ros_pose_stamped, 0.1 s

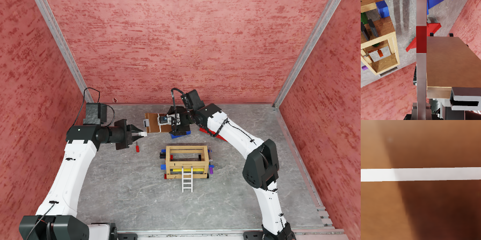R 445 81 198, 32 65 -69, 85 12 51, 82. L 326 192 280, 44 -67 -60, 87 12 49, 15. Camera -101 51 885, 63 -2 -77, -1 -100 1
right_pose: {position: {x: 0.4446, y: 0.0815, z: 0.1982}, orientation: {x: -0.536, y: -0.746, z: -0.390, w: 0.068}}
right_gripper: {position: 0.0817}
left_pose: {position: {x: 0.3255, y: 0.1925, z: 0.2801}, orientation: {x: 0.657, y: 0.608, z: -0.075, w: 0.438}}
left_gripper: {position: 0.0153}

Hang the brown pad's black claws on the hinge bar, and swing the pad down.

right_pose: {position: {x: 0.4446, y: 0.0814, z: 0.1981}, orientation: {x: -0.536, y: -0.746, z: -0.390, w: 0.068}}
right_gripper: {position: 0.0411}
left_pose: {position: {x: 0.3364, y: 0.1886, z: 0.2755}, orientation: {x: 0.654, y: 0.611, z: -0.062, w: 0.441}}
left_gripper: {position: 0.0000}
